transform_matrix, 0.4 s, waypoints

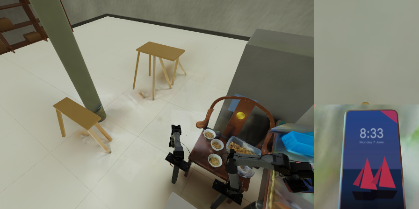R 91 -455 374, 40 -58 -71, -84 -53 -4, 91. L 349 413 -402, 16 2 -99, 32 -95 3, 56. Camera -623 10 1265, 61 41 -67, 55 -83 0
right matrix: 0.355 -0.844 0.401 0.091 -0.616 -0.534 -0.579 -0.455 0.704 -0.041 -0.709 0.374; gripper: 0.091
left matrix: 0.935 0.318 0.155 0.349 0.318 -0.948 0.022 0.413 0.154 0.028 -0.988 -0.402; gripper: 0.056

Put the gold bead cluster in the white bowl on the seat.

right matrix: 0.351 -0.848 0.396 0.090 -0.615 -0.528 -0.586 -0.455 0.706 -0.038 -0.707 0.373; gripper: 0.092
left matrix: 0.926 0.334 0.176 0.354 0.333 -0.942 0.035 0.416 0.177 0.027 -0.984 -0.401; gripper: 0.002
